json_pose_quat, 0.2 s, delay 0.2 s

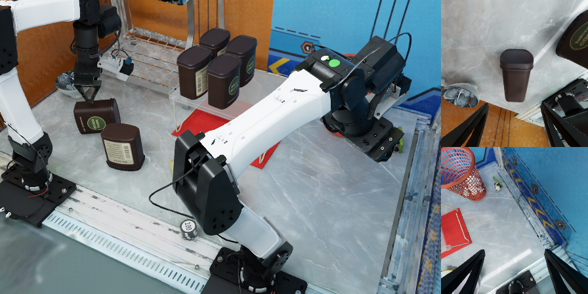R 208 -423 279, 50 -28 -82, -49 -87 0, 93. L 249 302 145, -5 12 -99, -84 -54 -2, 82. Camera -437 -434 807, 66 32 -68, 44 -90 0
{"right": {"position": [0.208, -0.423, 0.279], "rotation": [0.075, 0.922, -0.243, 0.291], "gripper": 0.093}, "left": {"position": [0.249, 0.302, 0.145], "rotation": [0.041, -0.876, 0.478, 0.052], "gripper": 0.082}}

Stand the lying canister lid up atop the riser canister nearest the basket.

{"left": {"position": [0.256, 0.295, 0.141], "rotation": [0.027, -0.871, 0.489, 0.039], "gripper": 0.083}}
